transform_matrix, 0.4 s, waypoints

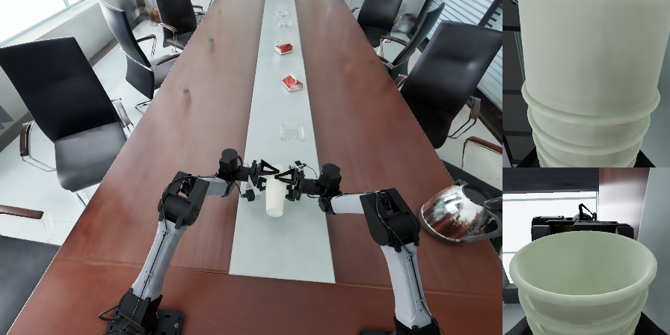R 452 -3 108, 3 100 -1, -3 -1 -100, 70. L 476 6 108, -8 -100 0, -4 1 -100, 70. Camera -94 65 810, 66 4 -75, 8 -100 2
right matrix: 0.999 -0.031 0.029 0.452 -0.030 -0.013 0.999 -0.003 -0.031 -0.999 -0.014 0.108; gripper: 0.070
left matrix: -0.996 -0.045 -0.077 0.476 0.077 0.007 -0.997 0.006 0.045 -0.999 -0.003 0.108; gripper: 0.070

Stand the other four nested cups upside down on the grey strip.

right matrix: 0.999 -0.024 0.030 0.441 -0.030 -0.008 1.000 0.000 -0.024 -1.000 -0.008 0.115; gripper: 0.068
left matrix: -0.996 -0.045 -0.077 0.482 0.077 0.007 -0.997 0.008 0.045 -0.999 -0.003 0.107; gripper: 0.068
